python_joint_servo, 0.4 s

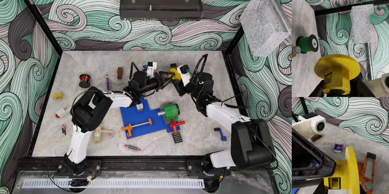R joints 11 86 41 22 -25 -11, 402 -154 177, 74 57 -35, 61 -79 2, 34. L joints -39 125 72 51 27 -81, 404 -132 188, 39 -92 -2, -14 -8 99, 51. Camera -90 0 890, 48 -1 -88, 0 -100 1
right.servo_j([0.192, 1.501, 0.708, 0.387, -0.434, -0.191])
right.gripper.move(0.034)
left.servo_j([-0.675, 2.175, 1.257, 0.895, 0.473, -1.407])
left.gripper.move(0.051)

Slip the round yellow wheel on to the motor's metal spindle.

right.gripper.move(0.000)
left.servo_j([-0.676, 2.180, 1.258, 0.881, 0.471, -1.392])
